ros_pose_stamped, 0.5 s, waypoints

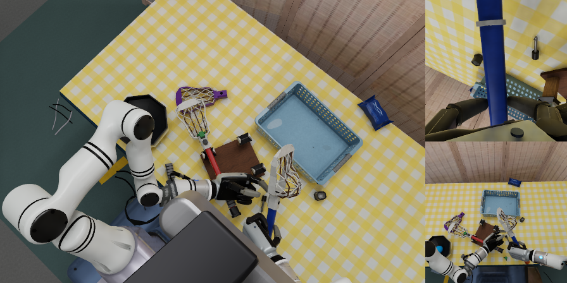R 309 -146 159, 71 -13 -69, -20 90 -38, 21, tips -10 79 127, -9 124 134, -15 89 80, -33 88 75, -52 93 72. L 356 -68 199, 30 -79 53, 65 -24 -72, 38, tips -7 71 130, -5 132 138, 5 90 80, 22 91 75, 41 97 72. Camera 210 -18 1110, 17 16 -97, 67 -74 0
right_pose: {position: {x: 0.3087, y: -0.1459, z: 0.1586}, orientation: {x: -0.170, y: 0.903, z: -0.142, w: 0.369}}
right_gripper: {position: 0.0211}
right_thumb: {thumb_x: -0.0103, thumb_y: 0.0786, thumb_z: 0.1271}
right_index: {index_x: -0.0087, index_y: 0.1241, index_z: 0.1343}
right_middle: {middle_x: -0.0155, middle_y: 0.0887, middle_z: 0.0804}
right_ring: {ring_x: -0.0333, ring_y: 0.0879, ring_z: 0.0754}
right_little: {little_x: -0.0524, little_y: 0.0933, little_z: 0.0722}
left_pose: {position: {x: 0.3562, y: -0.0685, z: 0.1990}, orientation: {x: 0.047, y: 0.481, z: -0.786, w: 0.385}}
left_gripper: {position: 0.0376}
left_thumb: {thumb_x: -0.0068, thumb_y: 0.0710, thumb_z: 0.1297}
left_index: {index_x: -0.0051, index_y: 0.1317, index_z: 0.1377}
left_middle: {middle_x: 0.0046, middle_y: 0.0903, middle_z: 0.0800}
left_ring: {ring_x: 0.0224, ring_y: 0.0912, ring_z: 0.0752}
left_little: {little_x: 0.0410, little_y: 0.0973, little_z: 0.0723}

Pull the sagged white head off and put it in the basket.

right_pose: {position: {x: 0.3089, y: -0.1462, z: 0.1587}, orientation: {x: -0.175, y: 0.900, z: -0.143, w: 0.373}}
right_gripper: {position: 0.0000}
right_thumb: {thumb_x: -0.0103, thumb_y: 0.0778, thumb_z: 0.1273}
right_index: {index_x: -0.0086, index_y: 0.1226, index_z: 0.1338}
right_ring: {ring_x: -0.0333, ring_y: 0.0879, ring_z: 0.0753}
left_pose: {position: {x: 0.3533, y: -0.0849, z: 0.1933}, orientation: {x: 0.096, y: 0.489, z: -0.770, w: 0.398}}
left_gripper: {position: 0.0438}
left_thumb: {thumb_x: -0.0068, thumb_y: 0.0724, thumb_z: 0.1294}
left_index: {index_x: -0.0050, index_y: 0.1311, index_z: 0.1376}
